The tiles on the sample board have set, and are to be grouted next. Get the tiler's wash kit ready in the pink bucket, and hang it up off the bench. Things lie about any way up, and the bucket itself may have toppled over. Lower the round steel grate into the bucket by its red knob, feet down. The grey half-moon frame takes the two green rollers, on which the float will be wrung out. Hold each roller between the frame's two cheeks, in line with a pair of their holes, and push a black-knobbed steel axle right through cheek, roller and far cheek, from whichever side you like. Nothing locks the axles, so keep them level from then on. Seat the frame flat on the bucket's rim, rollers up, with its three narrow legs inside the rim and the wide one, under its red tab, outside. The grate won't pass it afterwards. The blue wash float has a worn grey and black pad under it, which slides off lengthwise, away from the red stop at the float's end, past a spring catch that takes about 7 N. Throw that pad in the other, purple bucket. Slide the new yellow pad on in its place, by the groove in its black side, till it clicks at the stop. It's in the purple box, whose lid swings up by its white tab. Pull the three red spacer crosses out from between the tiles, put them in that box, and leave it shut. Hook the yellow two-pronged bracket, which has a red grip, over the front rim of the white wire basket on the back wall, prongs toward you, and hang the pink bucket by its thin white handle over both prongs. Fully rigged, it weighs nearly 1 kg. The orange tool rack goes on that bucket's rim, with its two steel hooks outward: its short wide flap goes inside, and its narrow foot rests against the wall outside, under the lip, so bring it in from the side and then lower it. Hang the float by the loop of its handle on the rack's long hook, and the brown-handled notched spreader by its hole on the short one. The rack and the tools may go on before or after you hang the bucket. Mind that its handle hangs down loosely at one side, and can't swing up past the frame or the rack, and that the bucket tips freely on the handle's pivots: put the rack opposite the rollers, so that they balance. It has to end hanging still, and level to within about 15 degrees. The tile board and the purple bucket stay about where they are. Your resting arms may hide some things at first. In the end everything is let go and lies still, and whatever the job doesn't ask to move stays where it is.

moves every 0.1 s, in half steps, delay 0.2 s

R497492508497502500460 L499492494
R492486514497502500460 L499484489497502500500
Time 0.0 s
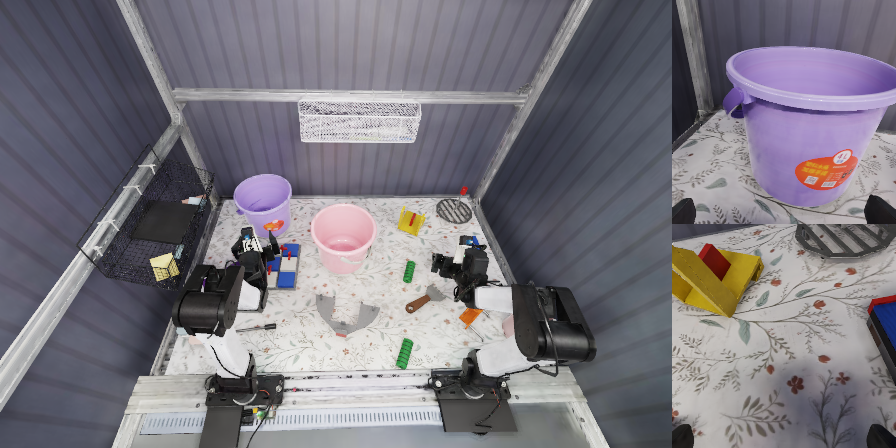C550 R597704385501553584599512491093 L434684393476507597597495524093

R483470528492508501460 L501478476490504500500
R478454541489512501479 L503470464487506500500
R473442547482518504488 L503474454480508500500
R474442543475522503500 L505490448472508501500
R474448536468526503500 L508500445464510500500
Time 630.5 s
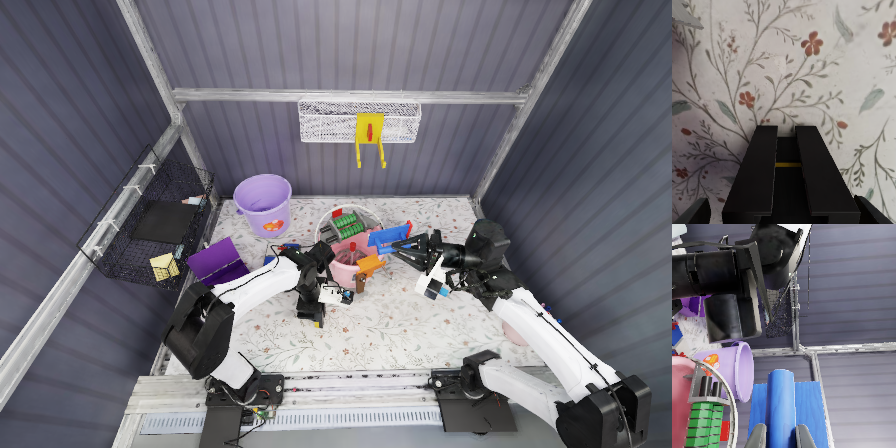C550 R534634345401503515499400508016 L489700336517598500487502401077

L499502492
L499502492
L499502492
L499502492
L499502492
L499502492
L499502492
L499502492
L499502494
L499500494
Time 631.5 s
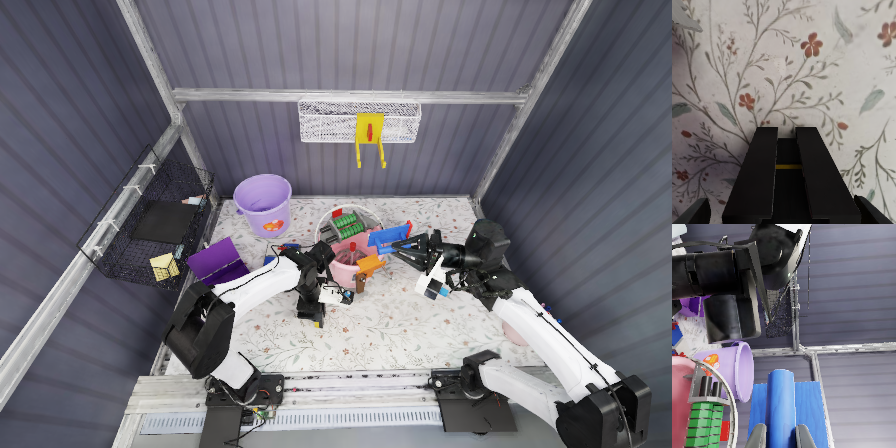C550 R534634345401503515499400508016 L489701336518598500486502401077

L501500496
L499500494
L501500496
L501500496
L499500494
L498500496
L498500496
L498500496
L498500496
R494502488500496497490 L498500496499500502460
R490504474498494496490 L500500497499500502460
R484510446495490491490 L501490498500500500460
R479512423495486486490 L502480501501500498460
R485512432495488486490 L502478501501500498460
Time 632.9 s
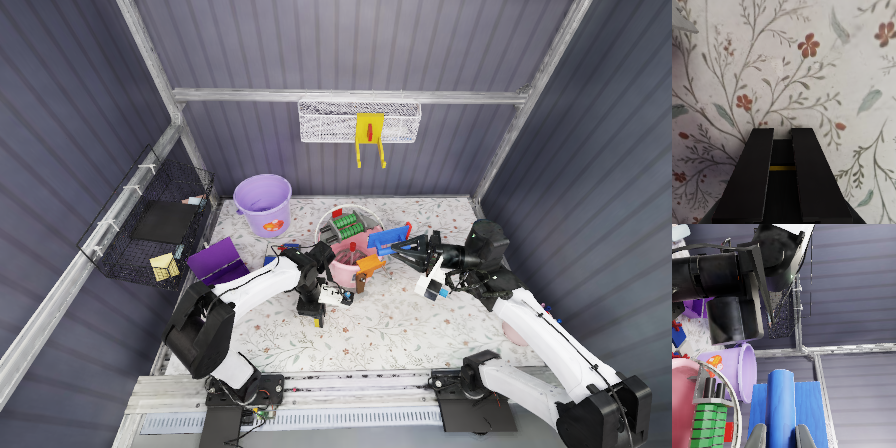C550 R533635343401504514497400509016 L489701336518598499485502401055

R491520434494490485490 L502460501501500498460
R495528432492490481490 L505442504
R497530429492490481490 L506436505505500497490
R502532426493488479490 L502426497509504492490
R506534428494488478490 L499420489513508490490
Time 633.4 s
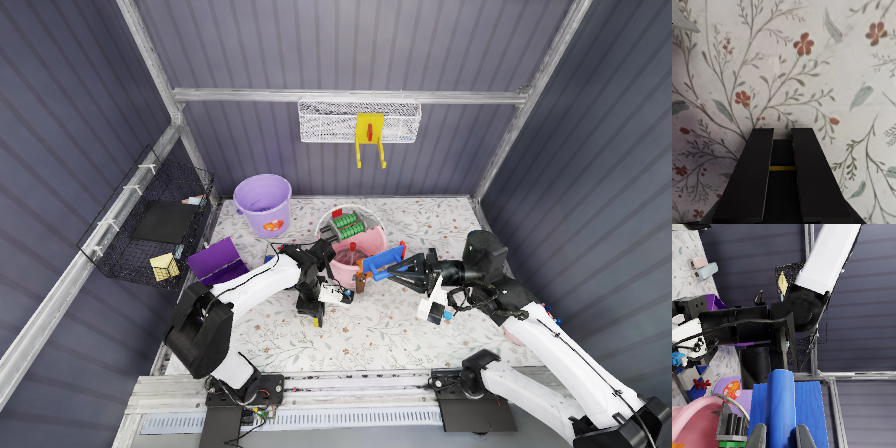C550 R530637328401512504489401512016 L489697336517599498485501401055

R507532442495490481490 L499416482521514483490
R507528455495492483490 L502418478527520478490
R506520477497496490490 L501424473531526473490
R503510487499498494490 L501434470534528473490
R501502493 L502438468535530472490
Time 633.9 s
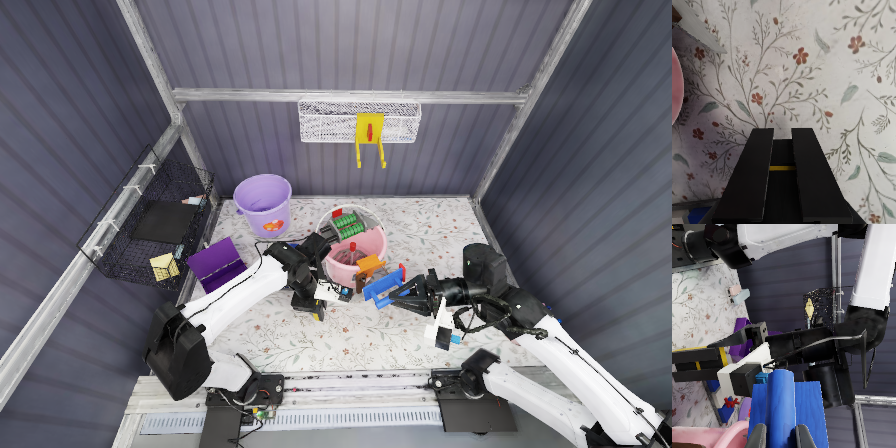C550 R531643316403523497477404514016 L489683333527596508478515404055

R501502493 L507436472536530470490
R501500493 L510432477539532467490
R501500493 L513428480540532468490
R499500494 L513426480542532466490
R499500494 L513424480542530466490
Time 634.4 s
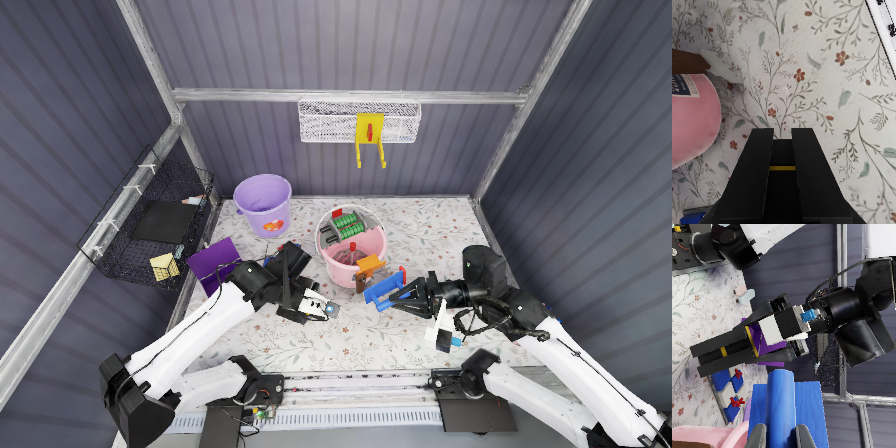C550 R532644316403524497476404514016 L487674326543588519466535413055

R499500494 L513422480542530466490
R499500494 L515420481542530466490
R499500494 L516418480542530466490
R499500494 L516416480542530466490
R499500494 L515416481543530465490
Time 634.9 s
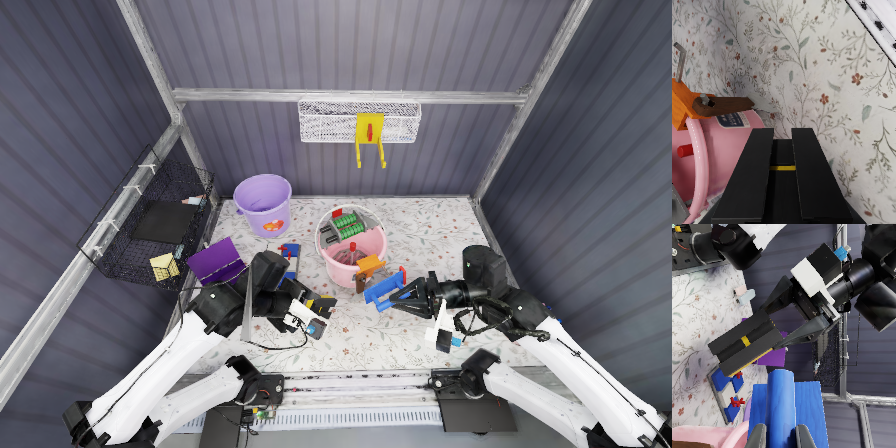C550 R532644316403524497476404514016 L488660319564572527459562433055

R498498496 L514418485540528465490
L513432490533522470490
L516440492531522473490
L515444491530522475490
L511444493531520476490
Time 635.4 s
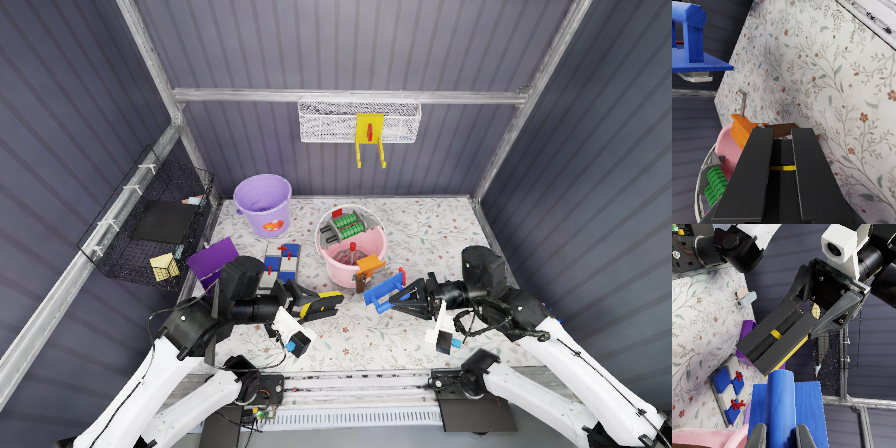C550 R531644315403524496475404514016 L489650315579555528462579452055

L509450495527514478490
L509454495527516478490
L509456495529516477490
L508456496531516476490
L508458496526514480490
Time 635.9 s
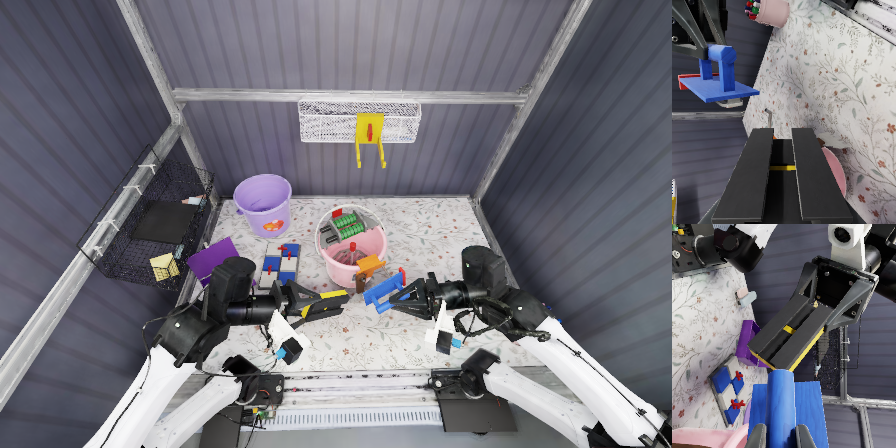C550 R531644315403524496475404514016 L490646313585545525465586464055

L507458495529514479490
L505460497530516478490
L504466495528514481490
L502466494524512483490
L503468492520510488490
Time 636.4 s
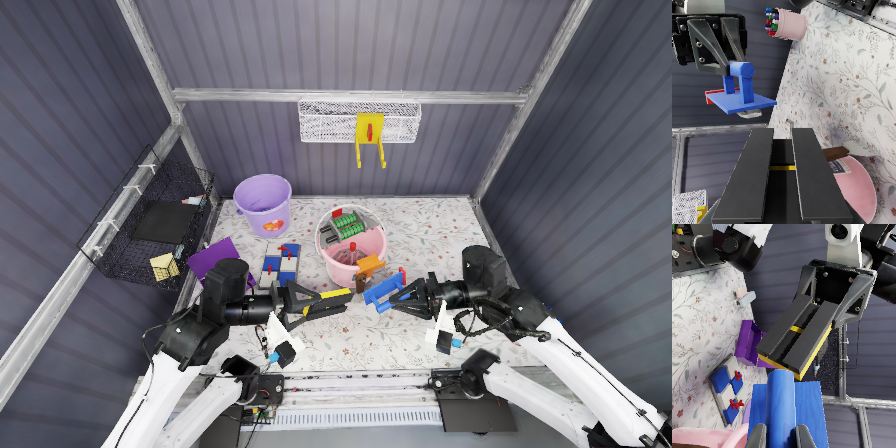C550 R531643315403524496476404514016 L491643313591534522471593476055

L502472497516506490490
L501476498515504491490
L499478502512500491490
L499480502511500493490
L499480502511498493490
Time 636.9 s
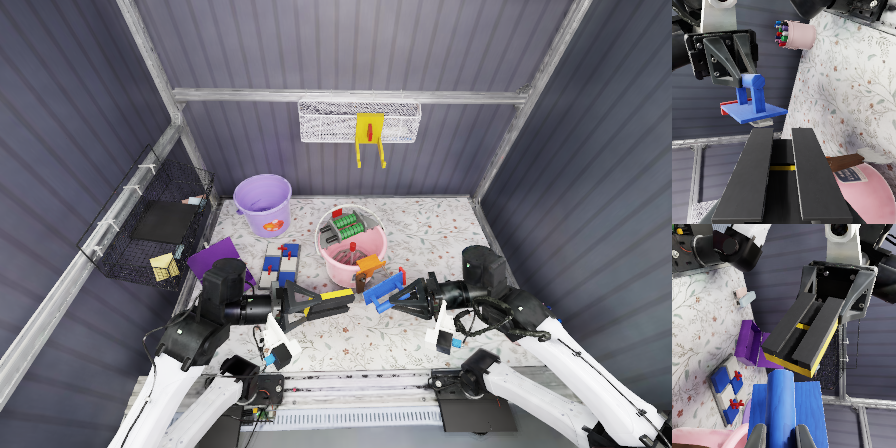C550 R531643315403524496476404514016 L491642312593530519473594481055

L500480503509498495490
L500480503509498495490
L499480504509498495490
L498480506509496495490
L499480504509498495490
L500480503509498495490
L499480504509498495490
L499480504509498495490
L499480504509498495490
L499480502509498495490
L499480502509498495490
L500480503509498495490
L499480504509498495490
L499480504509498495490
L499482504509498495490
L499480502509498495490
L499480502509498495490
L499480502509498495490
L498482503509498495490
L498480503509498495490
L500482503508498496490
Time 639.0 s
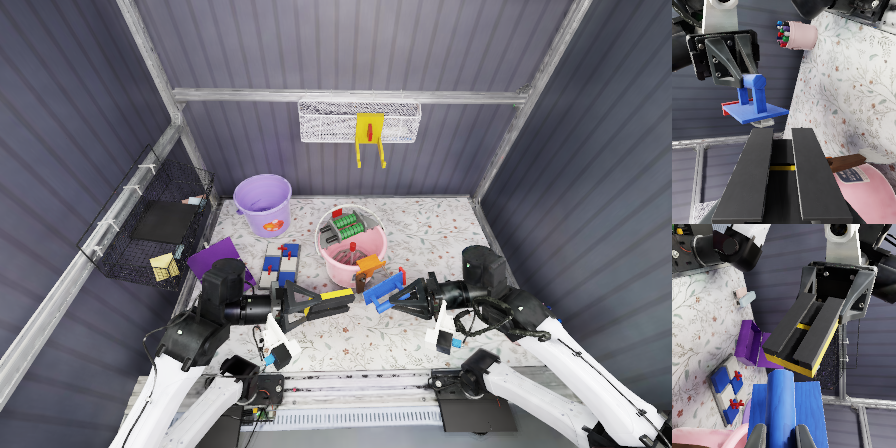C550 R531643315403524496476404513016 L491642312594529519474595482055

L500484503508498496490
L500484503508498496490
L499486504505498497490
L498486503505498497490
L498486503505498497490
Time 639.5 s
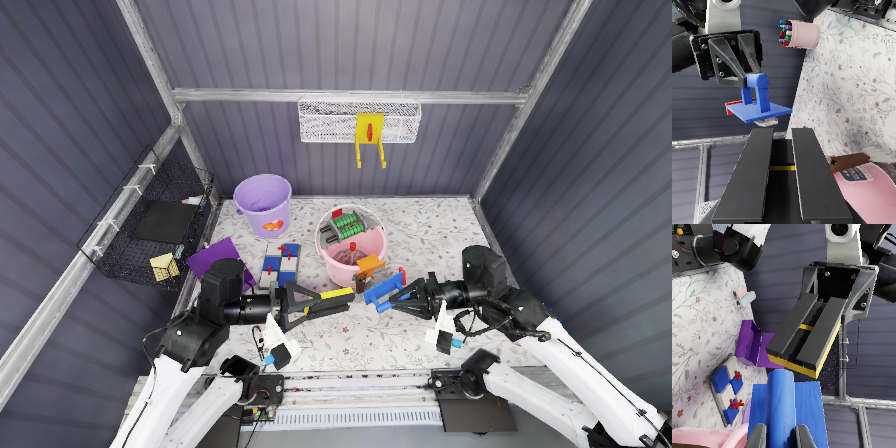C550 R531643315403524496476404513016 L491641312594529520474595483055

L499486502505498497490
L499486502505498497490
L499486502505498497490
L499486502505498497490
L499486502505498497490
L499488502505498497490
L499490502
L500494503
L500496503
hold
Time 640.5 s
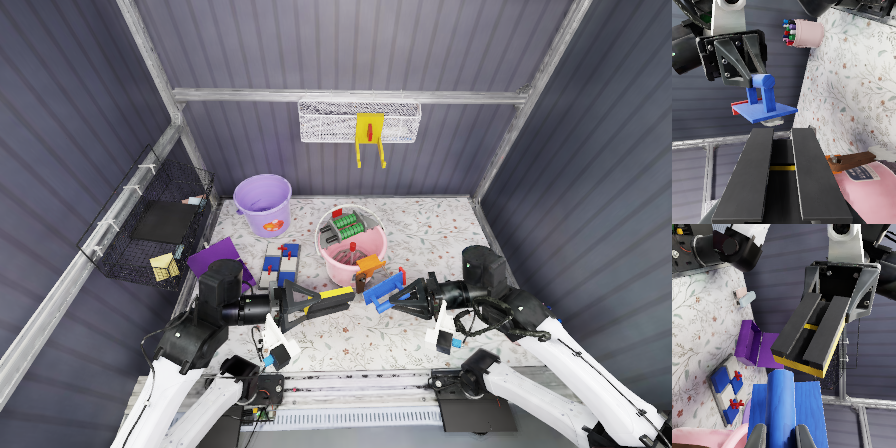C550 R531643315403524496476404513016 L491640312594527520476596486055

hold
hold
L502498501
L504498501
R501500498502498501490 L508498506
R500500497505498504490 L512498507
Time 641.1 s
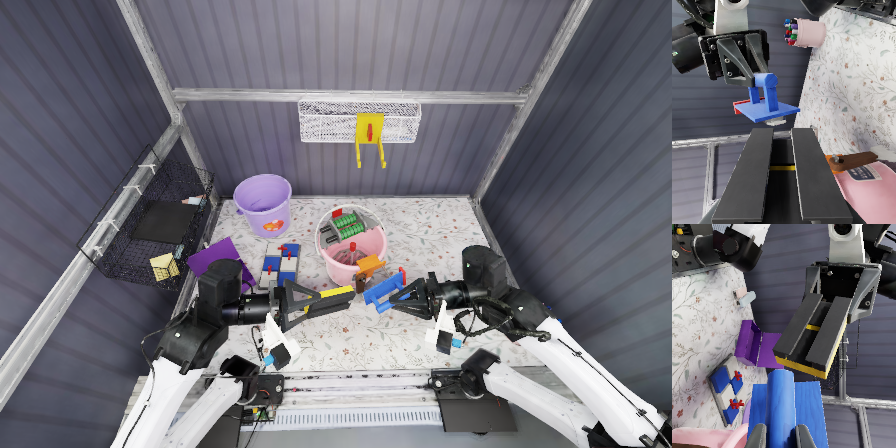C550 R531643315403524496476404513016 L491639312594526521476596485055

R500502497506498505490 L516498512
R498502496507498508490 L518500516500498500490
R498508496505496507490 L518502519
R498514496503496505490 L518504522
R498514496 L519504515497494500490
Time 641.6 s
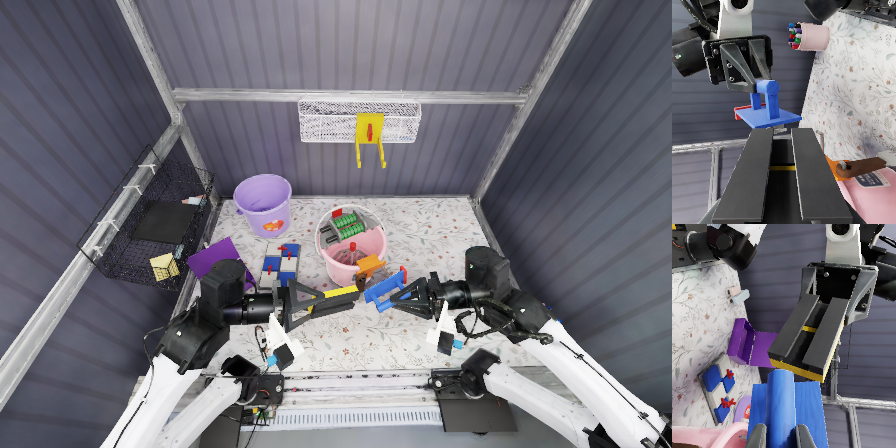C550 R531642315402521497478403509016 L494638312595525519477596487055

R498514496 L517504511497494500490
R498514496 L513506505497494500490
R498514496 L512504501499494502490
R497514495 L511504499
R497514495498494503490 L512504497
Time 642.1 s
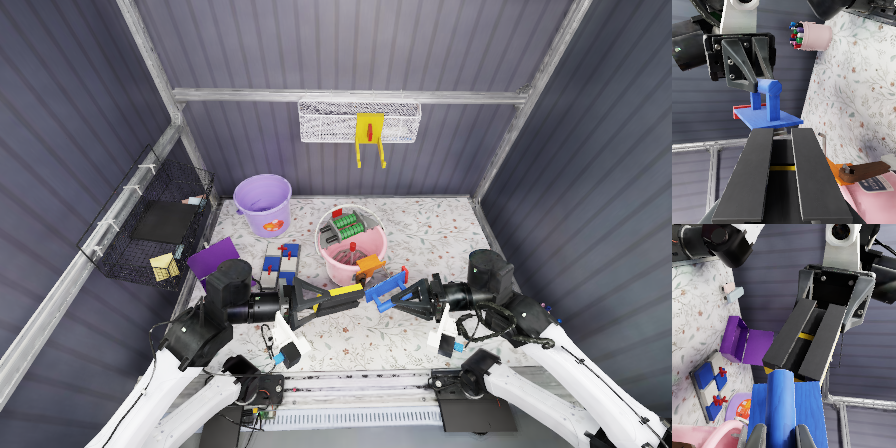C550 R532641315402519499481402506016 L496637312594525521477596486055

R497514495496494502490 L511504499
R497512495499494502490 L513504500
R497508495499494502490 L510504503
R497508495499494502490 L509504505
R497508495499494502490 L509504507
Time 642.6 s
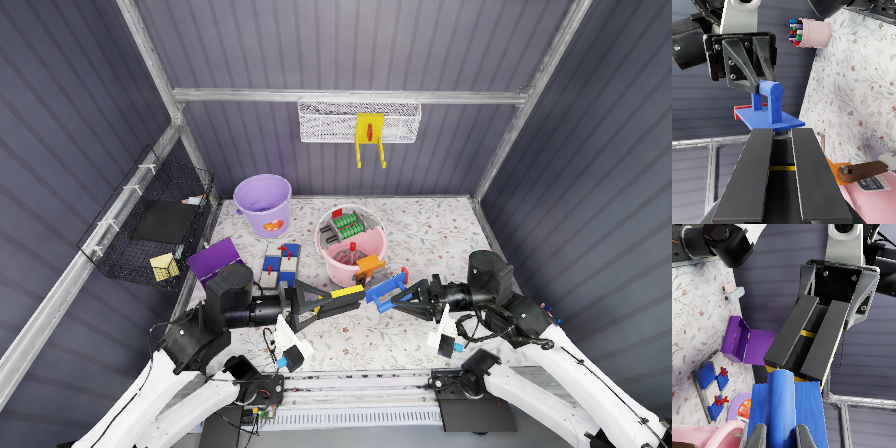C550 R532642315402519499481402507016 L497638311594526522477596485055

R497508495499494502490 L510504510
R497508495499494502490 L510504513
R497508495499494502490 L513506513
R497508495499494502490 L513508513
R497508495499494502490 L515512514
R496506492499494502490 L515512514
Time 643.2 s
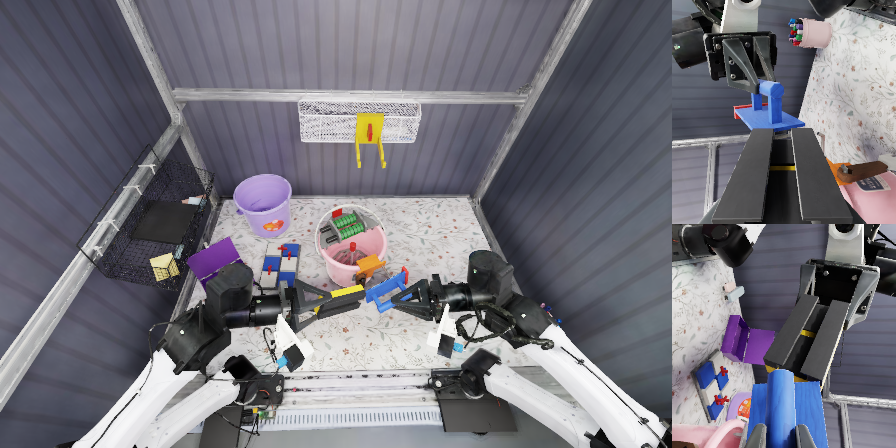C550 R532642315402519499481402507016 L497638311594526522477596484055

R496504492499494502490 L513514513
R497502490500492503490 L514514511
R496500489500492503490 L513516510
R497498488499490504490 L513516510
R495496486499490504490 L511516509
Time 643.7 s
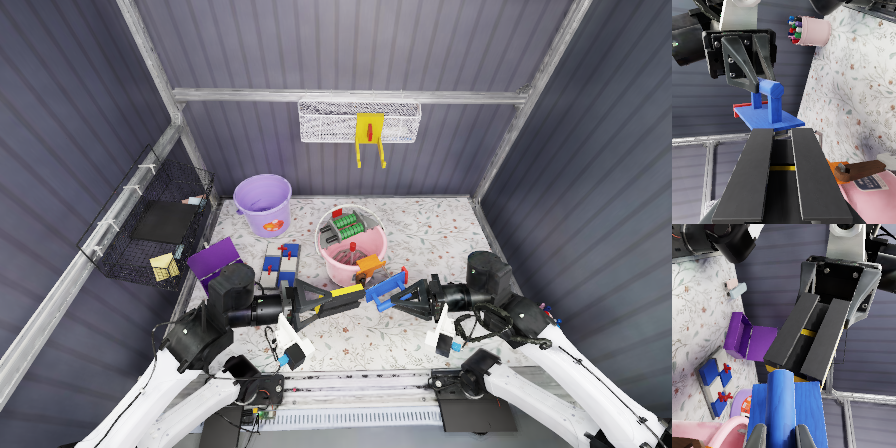C550 R532643316402520501480402508016 L497639312594526523477596484055

R495496483501488506490 L512516507
R495494483501488506490 L512516507
R495494483502488507490 L515516507501504498490
R495492483502488507490 L518512506
R495492483503488510490 L518510506502504497490
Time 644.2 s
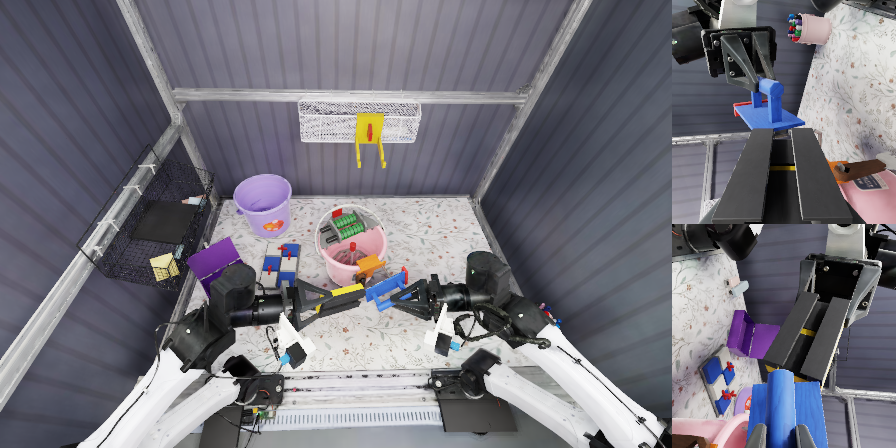C550 R532644316402521502479403510016 L497640313594526523478596484055

R495488483501488511490 L518506506504504495490
R495488481502488514490 L517506508505504494490
R495488481500486516490 L514504508506504492490
R494488478502486517490 L515502507507504491490
R494486478500484516490 L515502507507504488490
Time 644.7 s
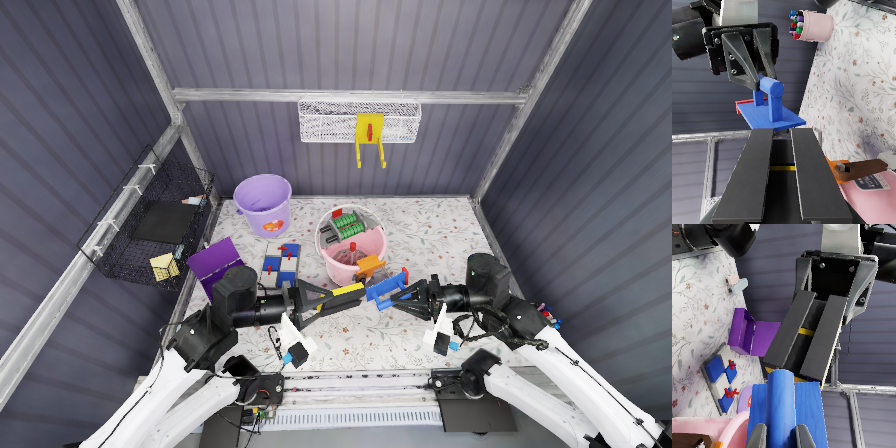C550 R532646317402519503481403512016 L498642314594524524479597485055

R494486475499484517490 L515500504507504488490
R494486475499482517490 L516498502507506488490
R495488473499482517490 L517498501507504488490
R495490473499482517490 L518500499505504487490
R495490471499480514490 L517500498504504488490
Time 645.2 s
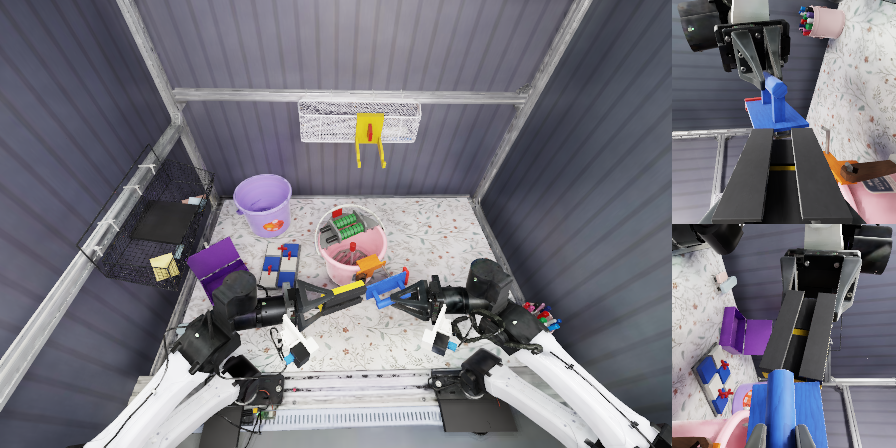C550 R532646318401513505488402513016 L498642315595518526485598488055

R496492469497480513490 L518500496503504490490
R496492469499480512490 L515500497503504492490
R496496466498480509490 L517504495502506494490
R496500466498480506490 L515506497500506497490
R495502468498480503490 L514508495498506499490
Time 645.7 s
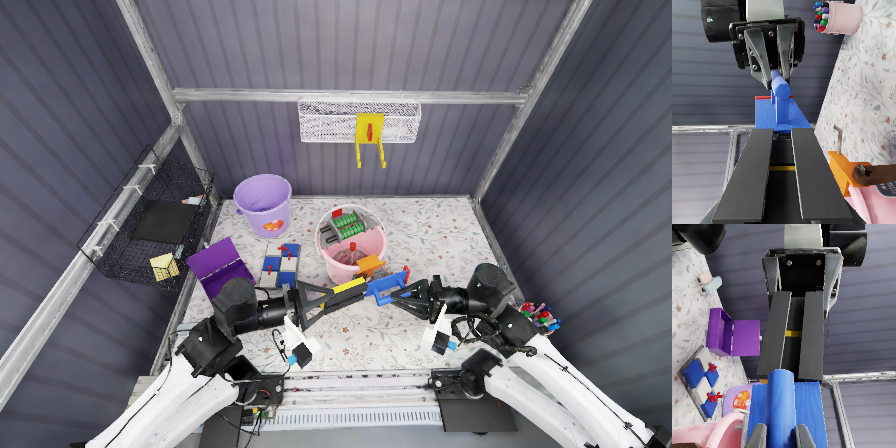C550 R532644319400505506496401514016 L499642316595511529492599491055

R495506468497480500490 L512510497
R495508468497480500490 L512514497499506502490
R495510468496480499490 L512514497499506502490
R495510468496480499490 L512514497499506502490
R495510468496480499490 L512516497498506503490
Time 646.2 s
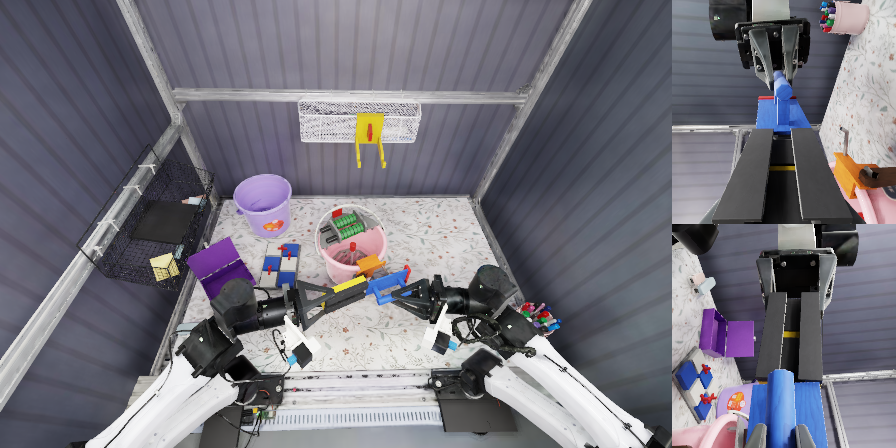C550 R532643319400503506497401513016 L499641316595509529493599492055

R495512468496480499490 L512516497498506503490
R495512468497480498490 L512516497498506503490
R496512466497480498490 L511516496498506503490
R495512468497480498490 L512516497498506503490
R495512468497480498490 L512516497498506503490
R495512468497480498490 L512516497498506503490
R495512468497480498490 L510516497498506503490
R495512468497480498490 L507516498498504503490
R495512468497480498490 L502516494498504503490
R496512466497480498490 L498516493498504503490
R496512469497480498490 L492516491496504505490
R497512475497484498490 L489516491496504505490
R498512480497488498490 L485516493496502505490
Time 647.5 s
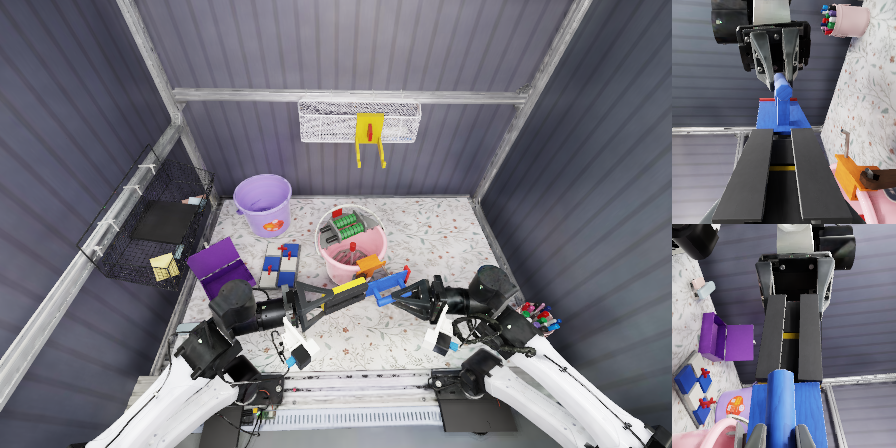C550 R532643317400503504498401513016 L499640314596508527494600492055

R498512486498492496490 L484516495498500506490
R499510494498496496490 L481514498497498508490
R500510500498500493490 L484512498497498508490
R500508510499504492490 L487506495497502510490
R500504513502506491490 L486496492500504510490
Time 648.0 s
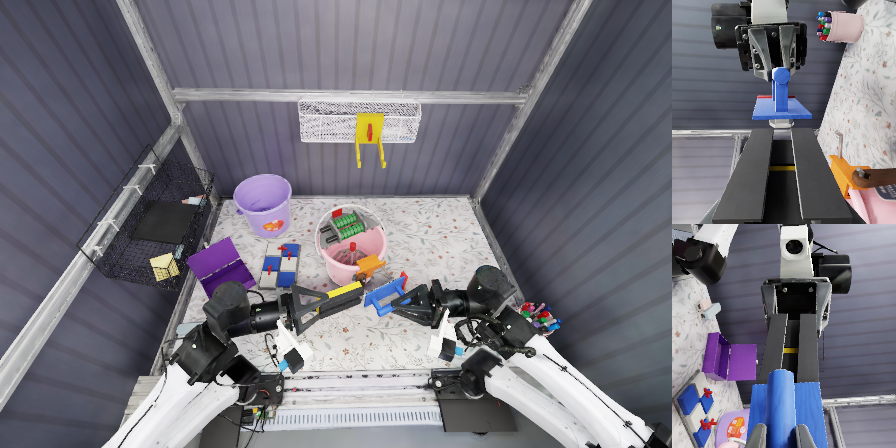C550 R532644313400503494496401513016 L496642313596510526493599490055

R500496513506508489490 L488490493499504512490
R501492511506508489490 L491494495497506513490
R502492514507508488490 L492500497495506513490
R502498517505510487490 L492504497495506513490
R502502517505510487490 L492502494495506513490
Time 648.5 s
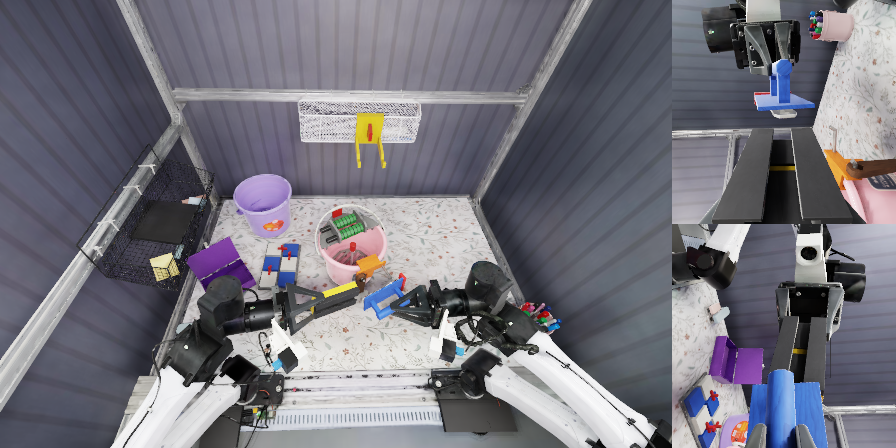C550 R531643312401508491491401511016 L494640313596515525487599489055

R502504517505510487490 L492498494495506513490
R502502517505512487490 L491498495495506513490
R504502518505512487490 L491502495493506512490
R504502518506512489490 L495506493494506511490
R504504518505512491490 L496506492495506509490
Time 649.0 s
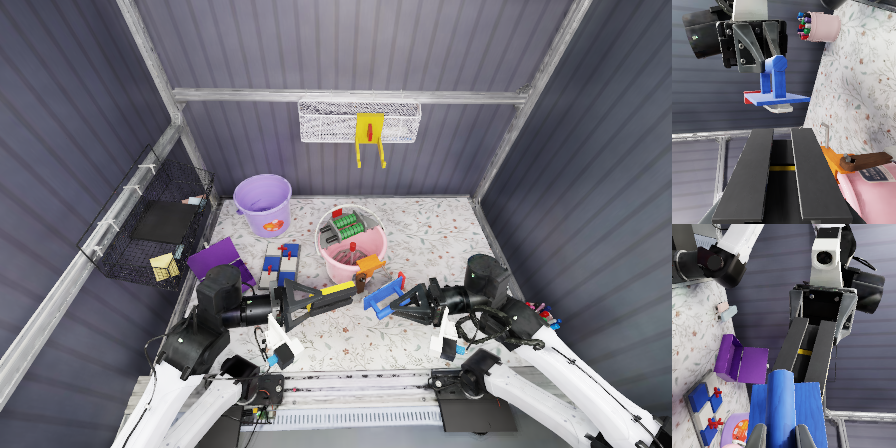C550 R531643312401513490486401508016 L492638313595521524482597487055

R504504518503512492490 L499506492498504506490
R504502518502512494490 L498504493
R504498518504512495490 L498502496
R504498518504512495490 L498502496
R502498520504512495490
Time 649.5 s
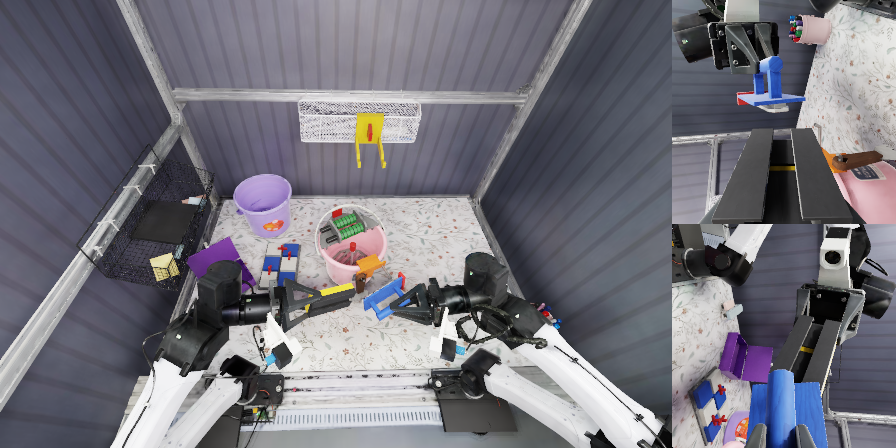C550 R531643312402516490483402507016 L492639313594525522478597486055

R502498520502512497490
R501498518502512497490
R502496517502512497490
R502498517502512497490
R504496518502512497490
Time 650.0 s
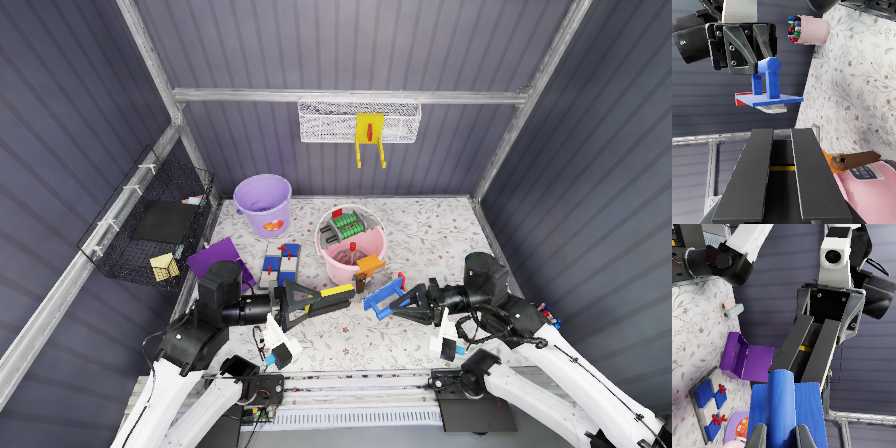C550 R531643312402517490483402507016 L492639312594525522477596485055

R504496518502512497490
R504496518502512497490
R504496518502512497490
R504496518502512497490
R502498517502510497490
